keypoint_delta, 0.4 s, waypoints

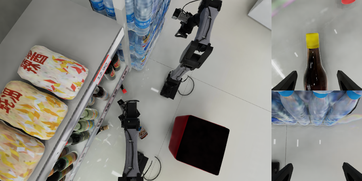R 274 736 538, -40 89 23, 41 -5 91, 92. L -49 880 16, -16 96 23, 83 0 56, 75. Camera 957, 0 98 19, 100 0 0

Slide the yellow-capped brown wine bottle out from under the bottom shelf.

R500500500 L486545509486500491514500504
